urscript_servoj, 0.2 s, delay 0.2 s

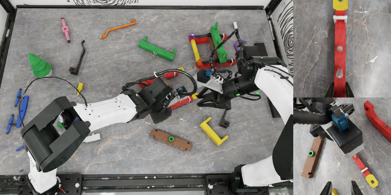R joints -1 94 62 -63 -44 -80, 265 -187 121, -6 70 -71, 97 -14 -21, 27. L joints -53 116 70 -13 8 12, 268 -84 25, 20 -49 -85, -92 -39 1, 14. Camera -7 5 853, 36 -2 -93, -1 -100 2
servoj([-0.0110, 1.6442, 1.0889, -1.1077, -0.7755, -1.3889]) # right
rq_move(180) # right
servoj([-0.9200, 2.0168, 1.2144, -0.2277, 0.1387, 0.2109]) # left
rq_move(217) # left

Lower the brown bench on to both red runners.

servoj([-0.9202, 2.0172, 1.2172, -0.2334, 0.1387, 0.2106]) # left
rq_move(174) # left
